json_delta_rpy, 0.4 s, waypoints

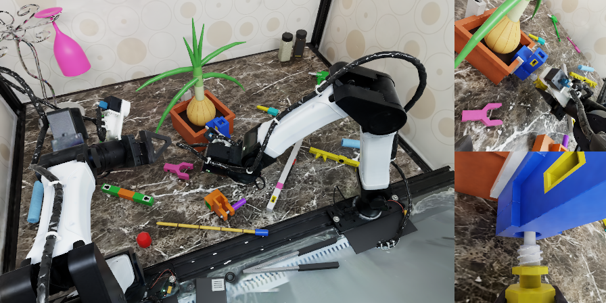R 263 -42 44, 76 -18 -63, 26 -80 53, 34. L 243 175 198, 40 -80 -45, -58 -60 55, 95. Camera -237 166 730, 59 -21 -78, -34 -94 0

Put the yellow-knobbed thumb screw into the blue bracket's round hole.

{"right": {"position": {"x": 13.2, "y": 7.0, "z": -1.1}, "rotation": {"roll": 1.1, "pitch": 0.5, "yaw": 0.1}, "grip": 0.00}, "left": {"position": {"x": 0.1, "y": -0.1, "z": 0.0}, "rotation": {"roll": -0.1, "pitch": 0.0, "yaw": -0.1}}}
